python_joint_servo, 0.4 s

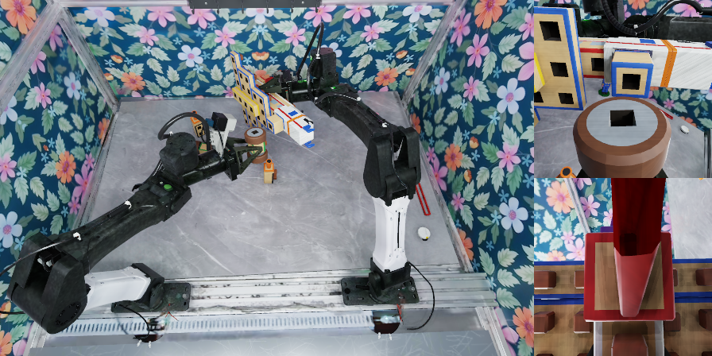R joints 17 122 107 -7 -70 82, 468 6 290, 0 99 -14, -25 -13 -96, 32. L joints -33 69 42 21 28 -15, 292 26 291, 49 -87 -11, -82 -50 30, 32. Camera -148 10 877, 51 -2 -86, -3 -100 1
right.servo_j([0.291, 2.133, 1.874, -0.119, -1.230, 1.438])
right.gripper.move(0.032)
left.servo_j([-0.575, 1.202, 0.737, 0.368, 0.480, -0.253])
left.gripper.move(0.032)

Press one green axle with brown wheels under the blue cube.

right.gripper.move(0.000)
left.servo_j([-0.575, 1.187, 0.771, 0.426, 0.461, -0.253])
left.gripper.move(0.000)
